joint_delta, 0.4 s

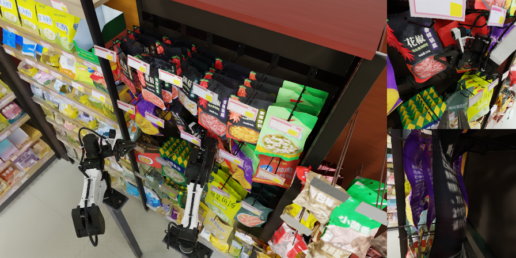R joints 17 125 59 76 -56 1, 431 43 1197, 29 95 10, 94 -30 13, 20. L joints 40 17 9 2 81 0, 196 178 1243, 75 -66 -1, -66 -75 10, 9. Camera -302 -446 2273, 54 33 -77, 52 -85 0

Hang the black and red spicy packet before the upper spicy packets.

R502508513494501498483 L500500500500500500501
